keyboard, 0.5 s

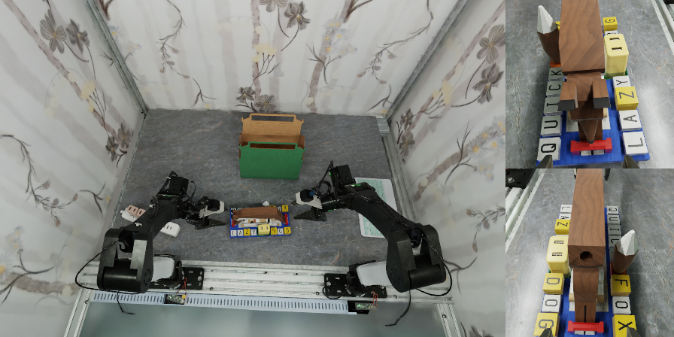R 149 854 332, -86 52 -4, -6 -2 100, 46. L -103 887 320, 88 48 1, -3 7 -100, 46. Camera 974, 0 86 50, 100 0 0

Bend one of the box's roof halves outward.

R> x1 L> r1
